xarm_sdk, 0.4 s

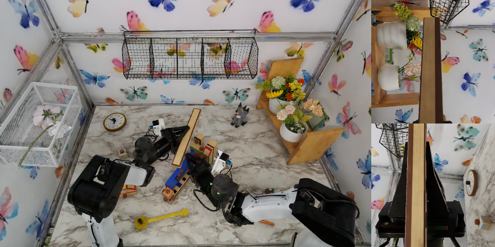R 289 49 197, 84 54 -2, 5 -11 -99, 37. L 400 55 221, 59 -80 14, -7 12 99, 15. Camera -120 62 867, 65 0 -76, -1 -100 0
right.set_servo_cartesian([288.8, 48.5, 197.0, -90.9, -7.2, -57.0])
right.set_gripper_position(334)
left.set_servo_cartesian([400.3, 54.8, 220.8, 81.9, 0.7, 36.1])
left.set_gripper_position(139)

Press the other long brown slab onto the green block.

right.set_servo_cartesian([293.1, 58.7, 210.6, -90.2, -7.5, -55.7])
right.set_gripper_position(342)
left.set_servo_cartesian([396.8, 51.1, 220.3, 81.8, 0.5, 35.2])
left.set_gripper_position(0)
